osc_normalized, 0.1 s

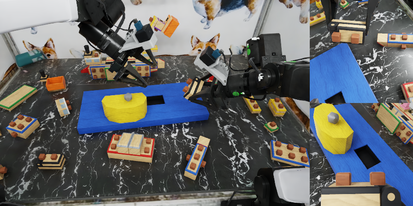R 274 -179 159, 48 73 -50, 88 -45 19, 64. L 294 -43 209, -20 -75 -63, -91 38 -18, 76. Camera -158 -35 505, 74 -4 -67, -6 -100 0

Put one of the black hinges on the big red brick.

[-0.006, 0.012, -0.004, 0.006, -0.009, 0.010, 0.49, -0.001, -0.016, -0.008, -0.012, 0.000, 0.001, -0.63]
